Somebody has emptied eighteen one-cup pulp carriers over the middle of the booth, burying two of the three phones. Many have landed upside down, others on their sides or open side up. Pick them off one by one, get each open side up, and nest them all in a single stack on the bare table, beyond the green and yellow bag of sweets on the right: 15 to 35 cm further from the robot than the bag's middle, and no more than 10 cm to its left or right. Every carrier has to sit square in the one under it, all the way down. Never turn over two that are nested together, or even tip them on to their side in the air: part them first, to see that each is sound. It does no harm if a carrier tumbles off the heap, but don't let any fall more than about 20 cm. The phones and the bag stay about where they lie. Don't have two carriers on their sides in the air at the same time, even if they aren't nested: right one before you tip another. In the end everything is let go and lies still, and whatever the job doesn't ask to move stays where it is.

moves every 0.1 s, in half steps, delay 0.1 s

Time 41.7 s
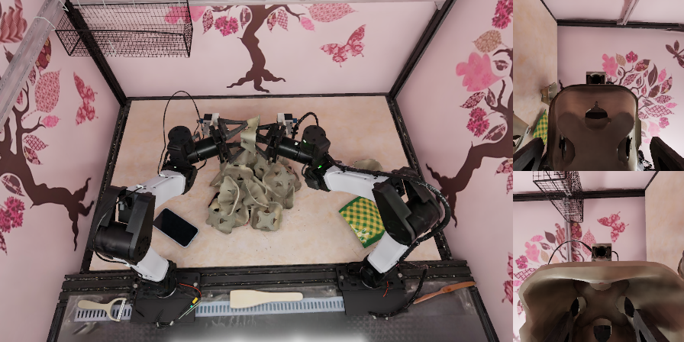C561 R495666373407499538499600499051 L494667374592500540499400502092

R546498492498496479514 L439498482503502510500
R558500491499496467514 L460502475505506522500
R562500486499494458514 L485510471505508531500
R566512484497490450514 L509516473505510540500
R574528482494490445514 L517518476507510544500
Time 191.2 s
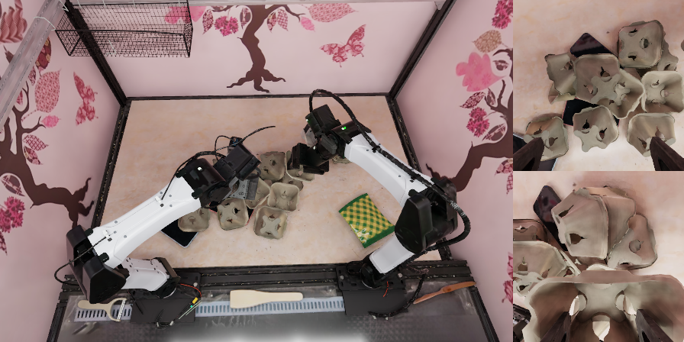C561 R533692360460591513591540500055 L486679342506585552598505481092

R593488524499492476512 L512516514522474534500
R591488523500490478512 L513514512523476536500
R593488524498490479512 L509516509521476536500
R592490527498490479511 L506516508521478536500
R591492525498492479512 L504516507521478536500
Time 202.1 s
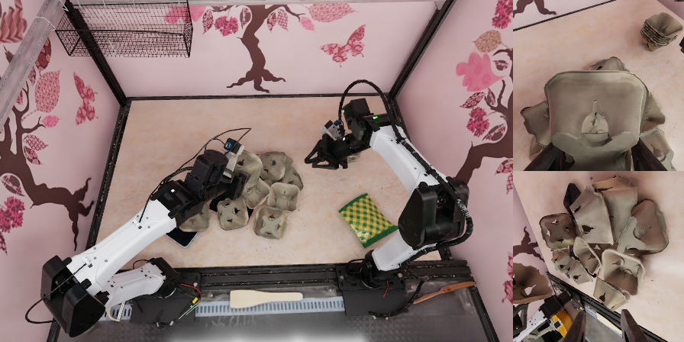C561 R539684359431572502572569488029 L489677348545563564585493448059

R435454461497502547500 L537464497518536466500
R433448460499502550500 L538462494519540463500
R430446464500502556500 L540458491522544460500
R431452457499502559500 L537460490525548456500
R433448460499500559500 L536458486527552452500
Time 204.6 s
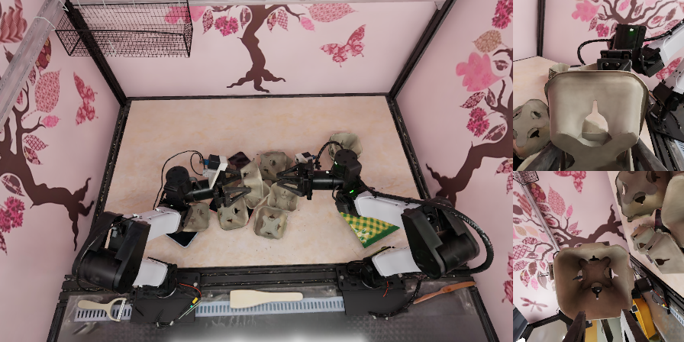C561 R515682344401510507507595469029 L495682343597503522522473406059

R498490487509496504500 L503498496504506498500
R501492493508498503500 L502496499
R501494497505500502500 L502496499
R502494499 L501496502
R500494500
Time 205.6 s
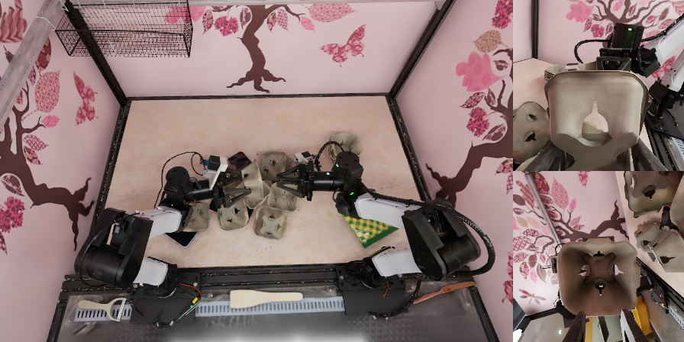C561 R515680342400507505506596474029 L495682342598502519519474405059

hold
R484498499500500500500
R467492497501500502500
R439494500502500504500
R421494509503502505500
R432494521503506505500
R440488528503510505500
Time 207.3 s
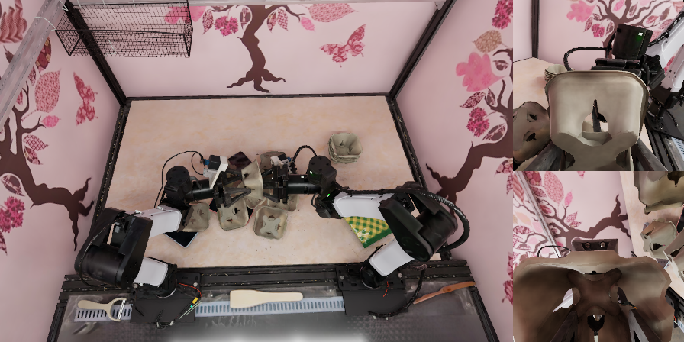C561 R497682340400507503506597475043 L495682342598502519519474405058

R494492510
R498494505501500502523
R499498503501500502523
R500500500500500500513
R500500500500500500512
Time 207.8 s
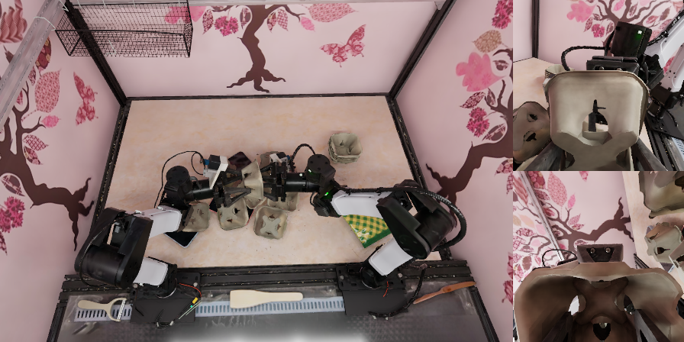C561 R496681342400505504504597475052 L495682342598502519519474405058

R502500499500500500512
R502500499502500499512 L499498498502500499536
R502500499500500500512 L499498498502500499536
R509500500502500499512 L486498494500500500520
R517500503501500497512 L471500492
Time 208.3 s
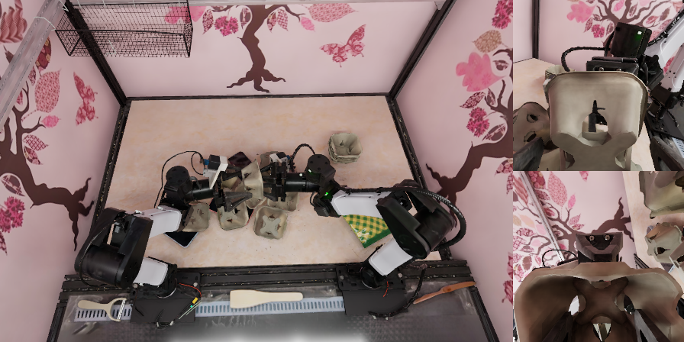C561 R496681342400505504504597475052 L495682342598502519519474405092

R528498506503500492512 L451506483503494505500
R535496507505498484512 L440514470503492510500
R539490505508496476512 L448528459504490521500
R534488501510494470512 L460542457505486527500
R536498500507492465512 L472558458499486534500
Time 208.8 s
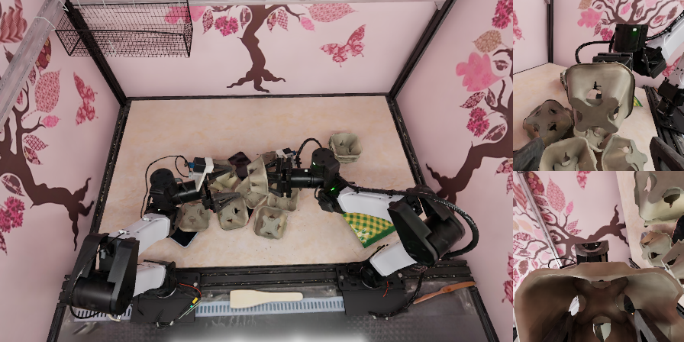C561 R500679345401511507510597478053 L485678341596503528528483405092

R540514500504492460512 L470574464495482539500
R550526501500492455512 L468582469493482544500
R557528498501492453512 L465584471491482549500
R569528499501492453512 L465580471493486553500
R575528498501492450512 L465570471495490556500
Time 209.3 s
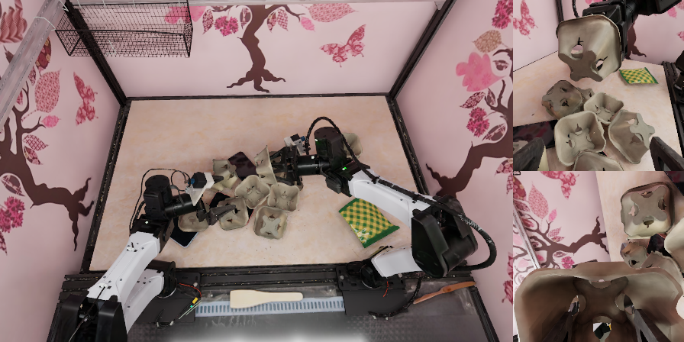C561 R507676350406532508531594485053 L480684335590521538540498408092

R587532503502492447512 L464564469498494557500
R593538506503492445512 L467562465496498558500
R598548508500492442512 L467560463496504558500
R601560505497492441512 L469556462495508556500
R579554491492492454512 L475546468495508543500
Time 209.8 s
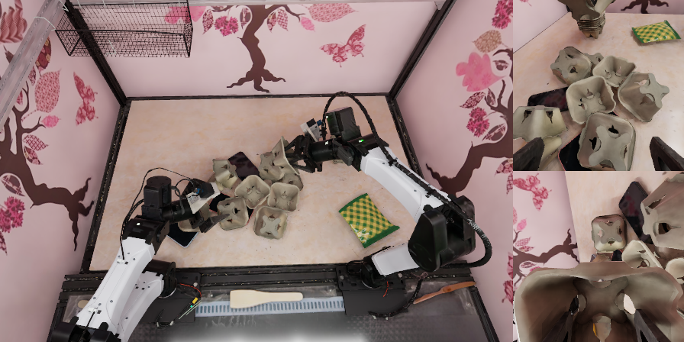C561 R522676359418556513556583493053 L475691332577547543542514410092

R579548491493492456512 L475542468494510541500
R583542496493492456512 L476540467494512541500
R574532500494494462512 L481530472496512536500
R581534504496494462512 L481528472496512536500
R583536500495494460512 L478530471494514537500
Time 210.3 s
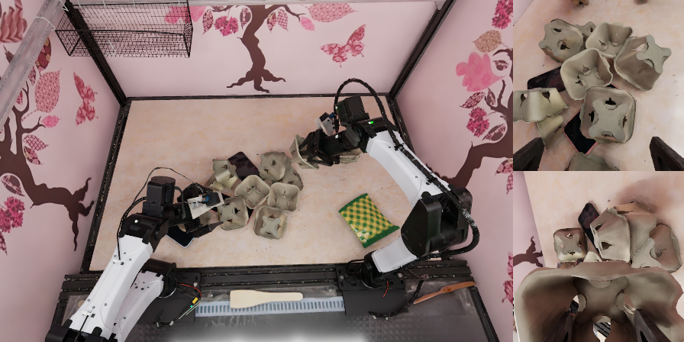C561 R536681364434574515575567497053 L471695328566563540532525409092

R574532500494494462512 L480528474494512532500
R581532504494494462512 L482526478494512528500
R583532505495494460512 L485522479493510522500
R577530501495496464512 L489518479493508517500
R582530503494496462512 L494512483495506512500
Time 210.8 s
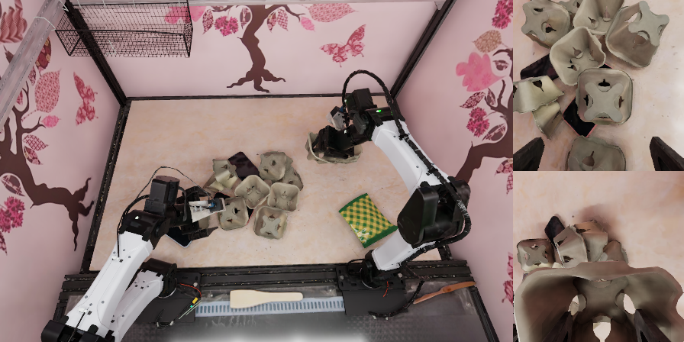C561 R549685370452586518587549501053 L468698326557574537523529407092

R585530504495496460512 L496510484493504508500
R576526504493496465512 L497508486494504505500
R579528505494496462512 L500506487493502504500
R578526503494496462512 L500506487495504503500
R572524501493496465512 L501506488494502501500
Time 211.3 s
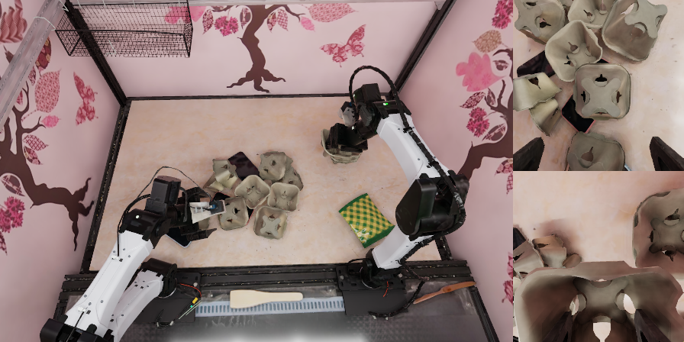C561 R563688376471593523596529503053 L468699325555576536520529407092

R567522499493498468512 L498504492
R556520496492498471512 L500502496
R548518493492498475512
R542516490492498479512
R537514490491500482512
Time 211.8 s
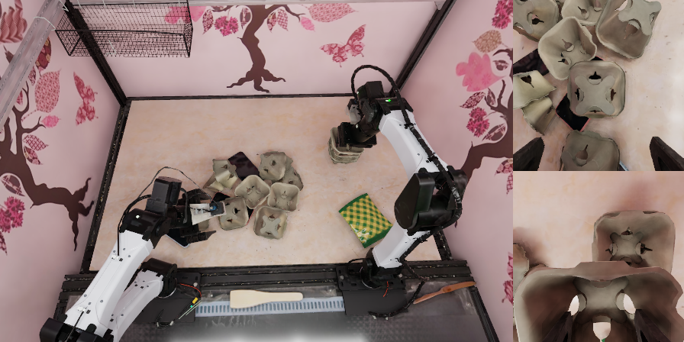C561 R573690380488596525599511505053 L468700324554577533519527406092

R531514491491500487512
R527514491492500488512
R527514491492500488512
R527512491492500488512
R524512490493500490512
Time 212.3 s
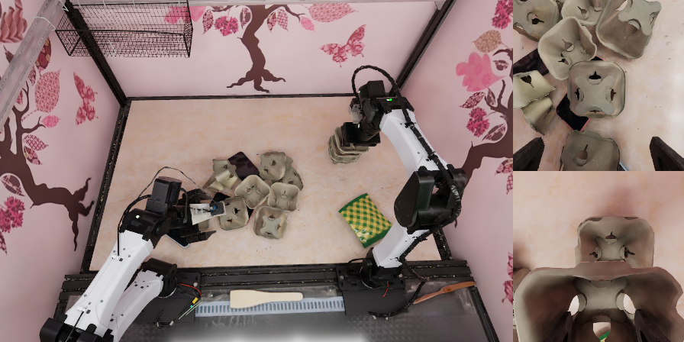C561 R577691382495596526600504506053 L468700324554577533519527406092

R519512488492500493512
R513510486491502496512
R510512484489502497512
R509512482490502498512
R509512482490502498512
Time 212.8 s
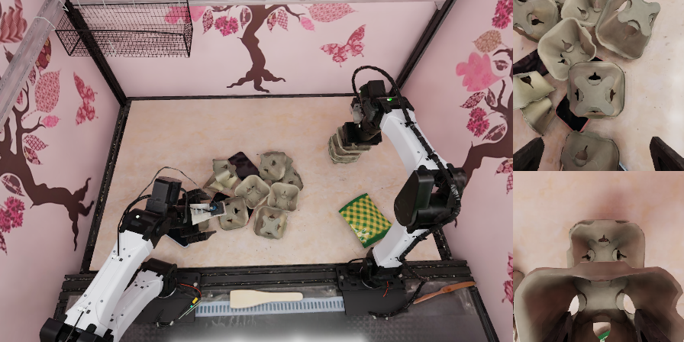C561 R579691383498596527600501506053 L468700324554577533519527406092

R506510481490502498512
R506510481490500498512
R504510482491500500512
R504508487493500499512
R502506490496500500512
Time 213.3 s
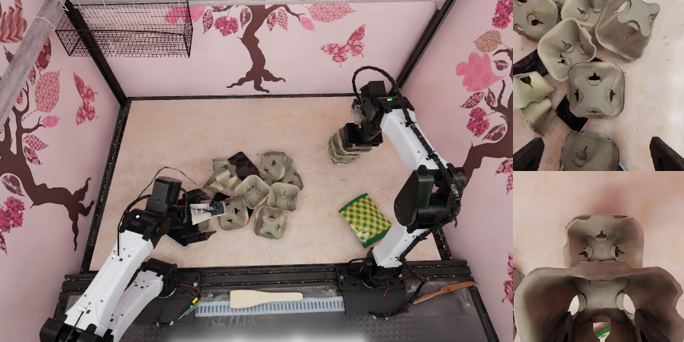C561 R580691381499597525600500505053 L468700324555577533519527406092

R499506494496500500512
R498504496498500501512
R499504498498500501512
R497502499500500500512
R498500501500500500512
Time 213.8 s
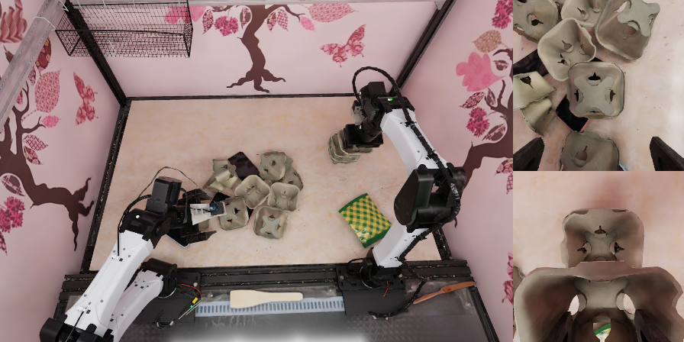C561 R580692380499597523600500505053 L468700324555577533519527406092

R497506513500500500512 L505502506
R498512526500500500512 L513506512
R497526551502500499512 L527526522
R497530569504500498512 L535544529
R496520563508500498512 L525544528499494503500
R498522548508500498512 L516552528500490504500
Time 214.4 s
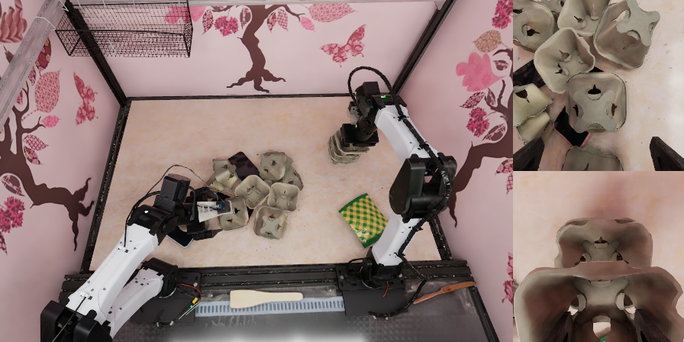C561 R579698386499598519600500505053 L473703326557577530515526405092

R499520534510500497512 L514548527502490504500
R499522530511500499512 L515546524504492503500
R498524523508500498512 L507540519502492504500
R500530513504500498512 L504534516502492504500
R499530512504500498512 L502530513502492504500
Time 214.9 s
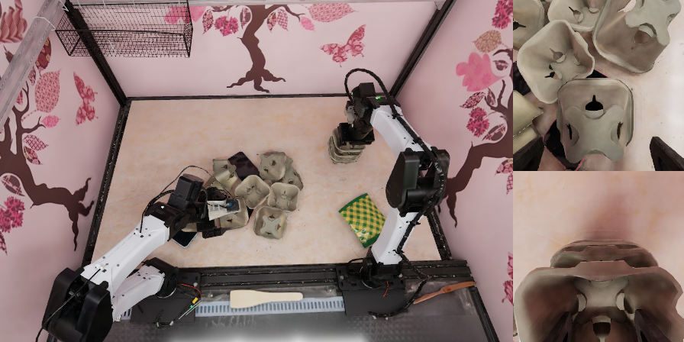C561 R579703390500598522600499505053 L477710330556578530516525404092

R500528509504500498512 L502532508500492504500
R499524507504500498512 L498534505500492504500
R500520509504500500512 L496530505500492504500
R499518507503500501512 L493530504500494504500
R501518506502500499512 L493532504500494504500
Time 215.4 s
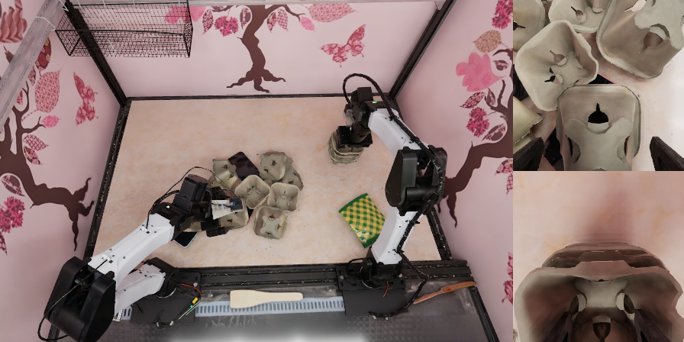C561 R580707391500598522600499505053 L480713332556577531517526405092

R498516505502498499512 L493534499498494505500
R498514505502498499512 L492530497498494505495
R497510504502500499512 L490522498498494505495
R500506504502500499512 L487520497498494505494
R499506503502500499512 L487520496498494505494
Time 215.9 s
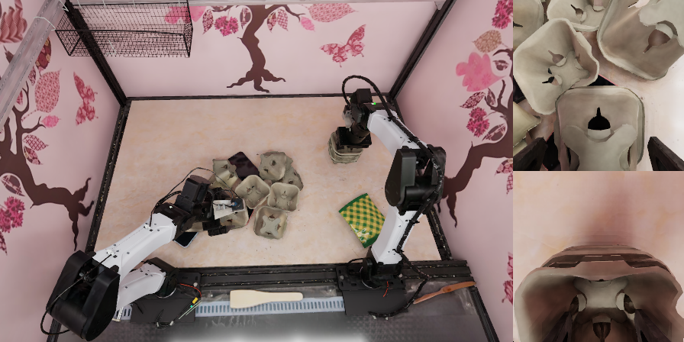C561 R580709391500597522600499505053 L480714332556577531518526405088

R499506503502500499512 L487520496498494505494
R499506503500500500512 L487520496498494505494
R501502502500500500512 L488518495498496505494
R501502502500500500512 L493508499499496503494
R501498502502500499512 L497504499501498502494
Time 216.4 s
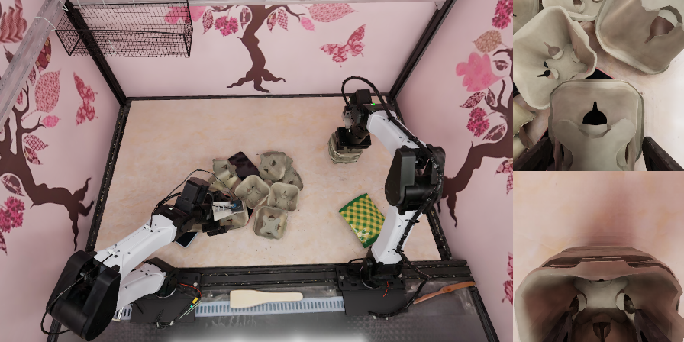C561 R580710391500597522600499505053 L479717332554578532519525405078

R500498500502500499512 L500500500500500500494
R500498500500500500512 L500500500500500500494
R499498498500500500512 L502498499500500500494
R499498498500500500512 L502500499500500500494
R499498498500500500512 L502498499500502500494
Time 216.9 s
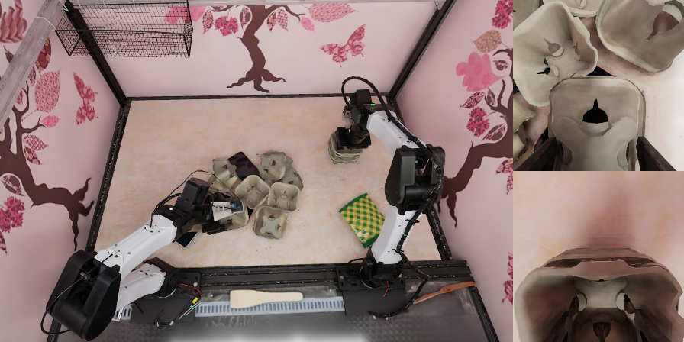C561 R580710392500597523600498505053 L479717332553578532520526405067

R499498498500500500512 L500498500500502500494
R499498498500500500512 L500498500500502500495
R499498498500500500512 L500498500500502500495
R499498498500500500512 L502498499500502500507
R499498498500500500512
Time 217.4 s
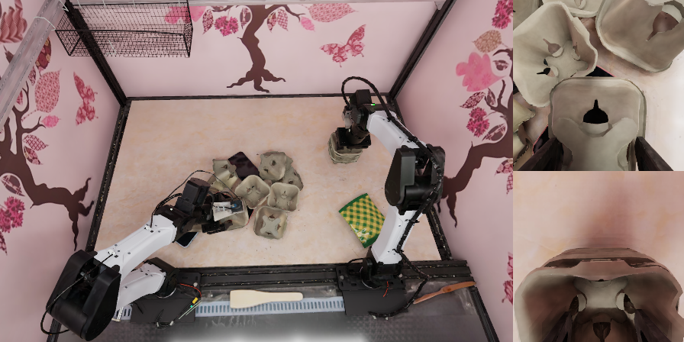C561 R580710392500597523600498505053 L479717332553578532520526405065

R499498498500500500512
R500498500500500500512
R500498500500500500495
R500498500500500500495
R500498500500500500494
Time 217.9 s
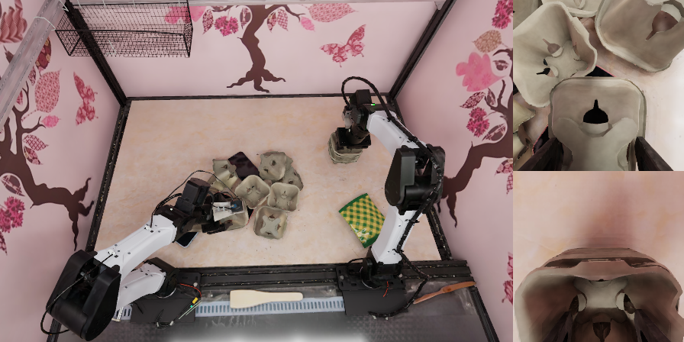C561 R580710392500597523600498505051 L479717332553578532519526405065

R500498500500500500494
R500498500500500500494
R500498500500500500494
R500500500 L500500500
hold
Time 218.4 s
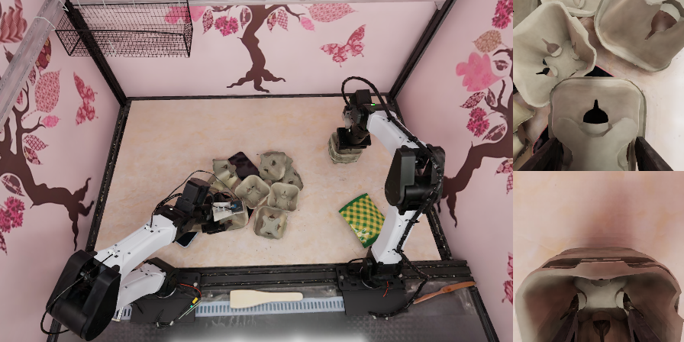C561 R580710391501597523600498505042 L479717332553579532519526405065

hold
hold
R500484500 L500490500
R500466500 L499478498
R498436501500502504500 L496450497499498498500
R494406505503502510500 L495426496498498496500
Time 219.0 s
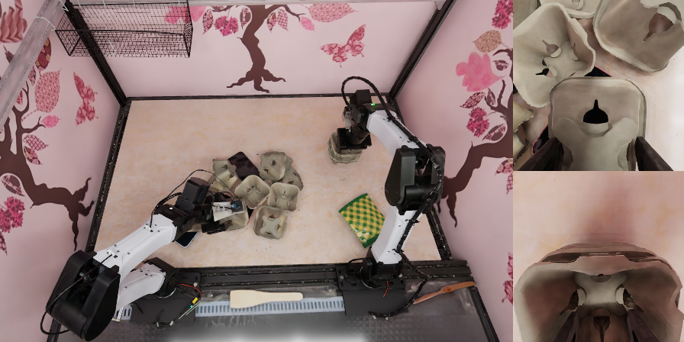C561 R580709391501598521600498505041 L479716331553579531519525405065

R487410500503506523500 L499412498487492493500
R480430488498508535500 L498414496476488488500
R480458479495508534500 L495446491473488491500
R472458481497510542500 L497454490462486488500
R461450484499510547500 L504454491453482483500
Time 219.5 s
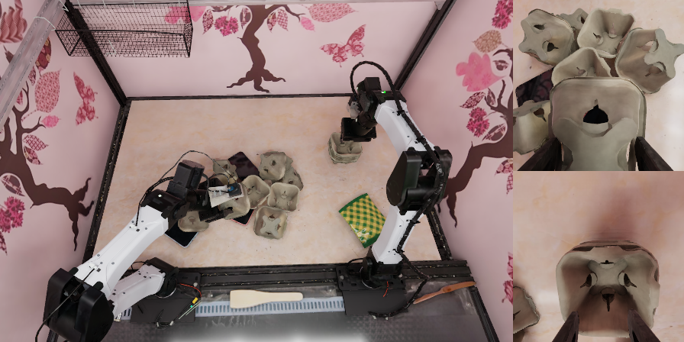C561 R578698390491598520600509502041 L480697334558576531523521405065

R463450490503508541500 L504462495461484486500
R458446488505510545500 L511454499461482482500
R450444485503510550500 L513454500457482477500
R442446478502512557500 L517444511451478474500
R435452470500512561500 L523438518450476472500
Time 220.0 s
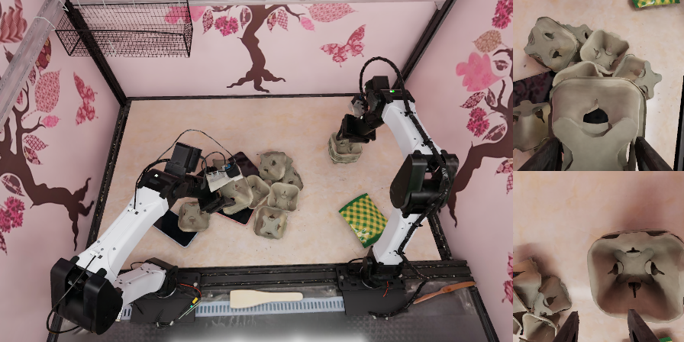C561 R572693388470593520595532495041 L482686337563575521534498406065

R428456469499514564495 L526444516447478471500
R424452474501514564495 L529450517447478471500
R421450477502514566494 L530458519444476470500
R420446480505512567494 L531462522444476470500
R418444481505512567494 L533466526444476470500
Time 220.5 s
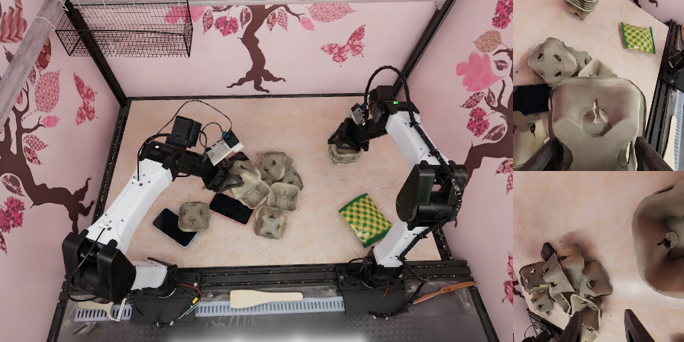C561 R561689380444580521579559484034 L488675345573567512543468416065

R416442480505512567500 L533468530446476469500
R411440480507510566500 L534474532446476469500
R412436482508510568500 L533476535448476468500
R418434485509510565500 L536478540450476467500
R422434488509510565500 L537478546451476466500
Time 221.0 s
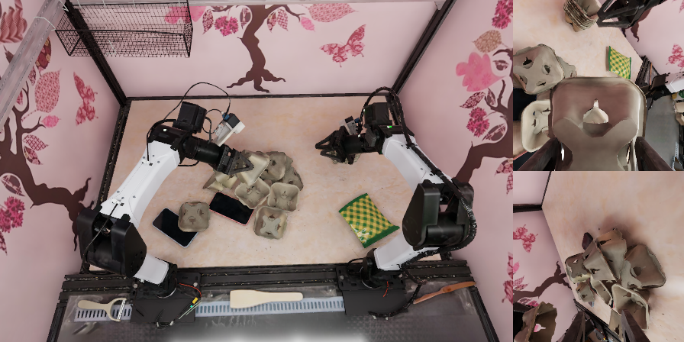C561 R548686373424559526553581474030 L494670351583556504546437437065

R428432492511508562500 L538480548454476467500
R433430492512506559500 L537482551454474467500
R441428494515506555500 L536486549456476466500
R445426494516506553500 L535492547456476466500
R449430492515506551500 L535506543451478466500
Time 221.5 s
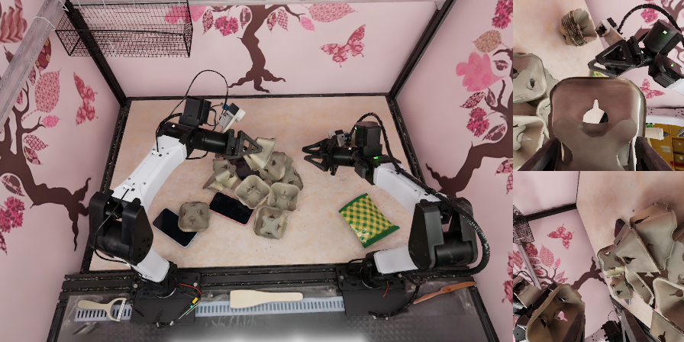C561 R536684368412535533524591467030 L501668360591542505541416464065

R451436491516506548500 L533512542450478467500
R462452497518506540500 L532514540452478468500
R475468504519506533500 L533512537454478467500
R488472511519506524500 L529514535456478466500
R495474512517504516500 L526516534458478465500
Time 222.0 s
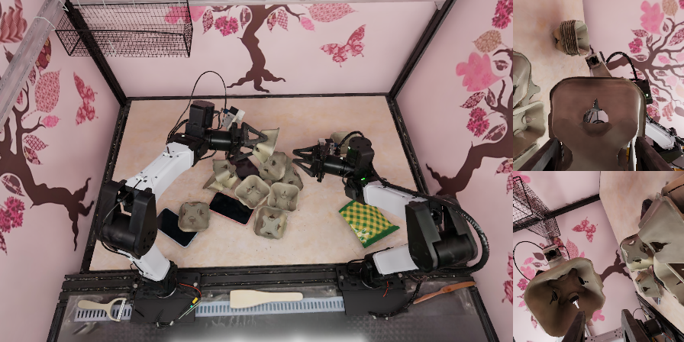C561 R528683365408516537502594465030 L506672368596527510528404497065

R497466508519502511500 L522520529461478468500
R497468508517500507500 L517516525468480472500
R498478505513500504500 L513512520475482477500
R497482504511500503500 L507502519486486482500
R497486504511500503500 L503504514492488488500
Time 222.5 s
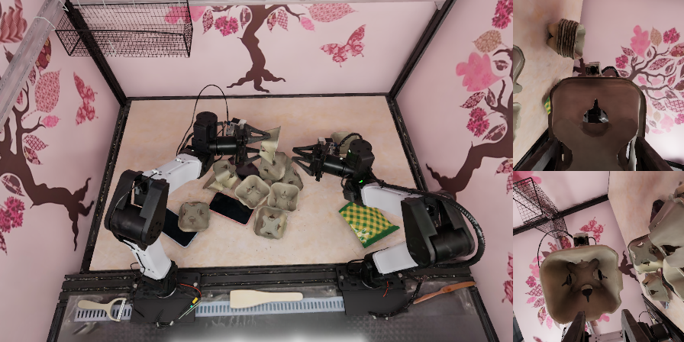C561 R528681366408510539498595469030 L509677371598515514512403523065

R499490503508500503500 L501510511495490491500
R499494503 L500520509495490494500
L500530509493490495500
L502532508494490496500
L501526506495492496500
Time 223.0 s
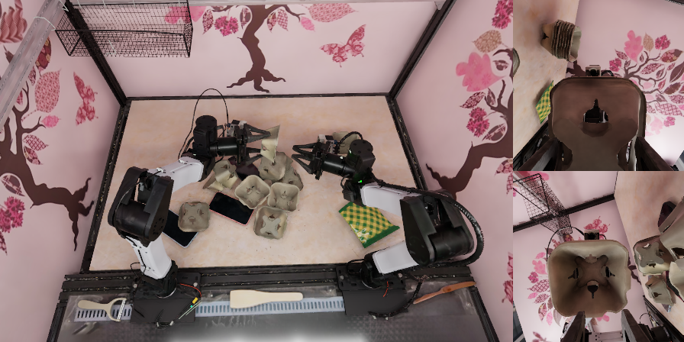C561 R528679367408507539496596473030 L510678373598511517506404527065

L500518504498492496500
L498512505499492498500
L497510504500494500500
L497512504500494500500
L497512504500494500500
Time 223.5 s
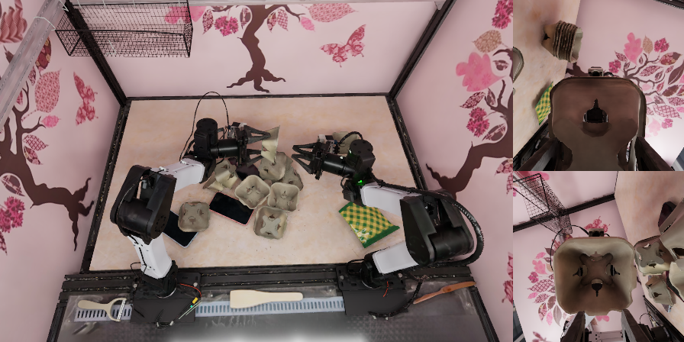C561 R528679367408507539496596473030 L510679373598510518505404528065

L499510503
L499508503
L501504502
hold
hold
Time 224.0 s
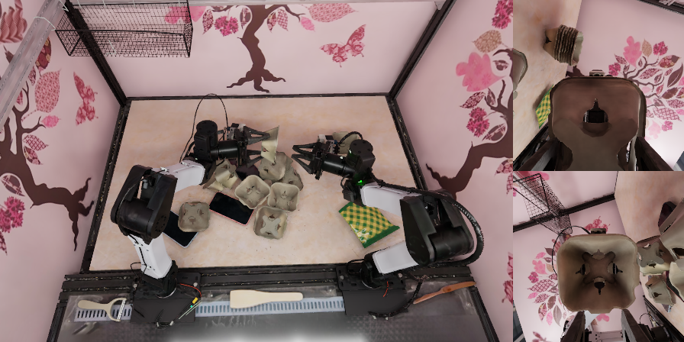C561 R528679367408507539496596473030 L510680373597510520504404528065

hold
hold
R485498505500498500500
R468494512499496503500
R444492522502496504500
R429480536505496506500
